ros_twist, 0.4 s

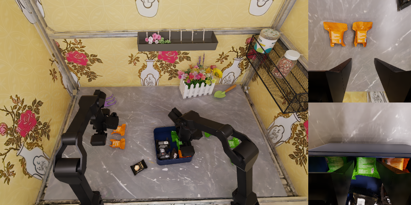R 310 -96 21, 3 0 -100, -99 -10 -3, 44. L 324 295 125, 0 0 -100, -100 0 0, 44. Camera -116 53 898, 63 -1 -78, -3 -100 -1

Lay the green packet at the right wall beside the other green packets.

right_twist: {linear: {x: -0.004, y: -0.004, z: -0.001}, angular: {x: 0.01, y: 0.00, z: 0.00}}
right_gripper: {position: 0.030}
left_twist: {linear: {x: 0.000, y: 0.000, z: 0.000}, angular: {x: 0.00, y: 0.00, z: 0.00}}
left_gripper: {position: 0.044}
